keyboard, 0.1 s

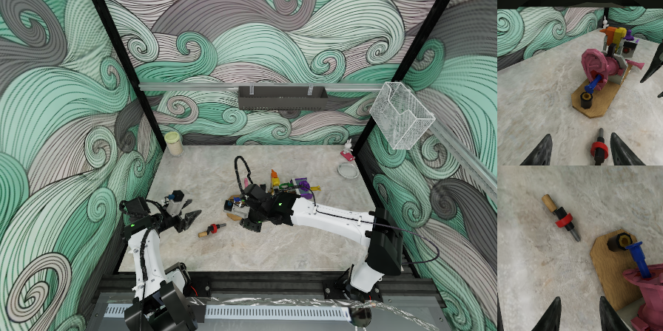R -20 710 341, -49 83 26, 22 -17 96, 37. L -202 667 366, 67 36 65, 70 0 -72, 59. Camera 861, 0 76 65, 100 0 0

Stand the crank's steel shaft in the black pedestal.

R> a6 f9 w1 i1 q4 x1
